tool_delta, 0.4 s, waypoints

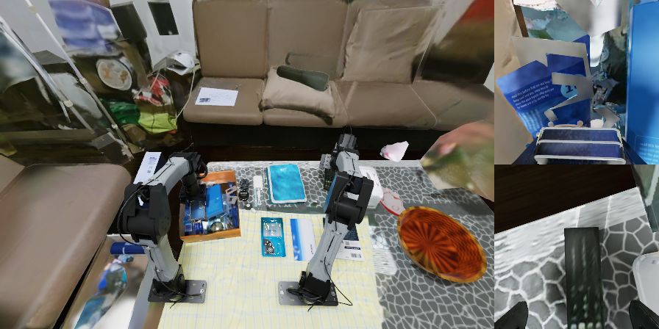R 397 747 598, 20 86 48, 94 -2 -34, 84. L -237 747 402, 2 98 -19, 100 0 8, 57. Camera 838, -2 77 64, 100 3 0

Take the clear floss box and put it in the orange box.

R488503523503494498501 L494493504500498501481
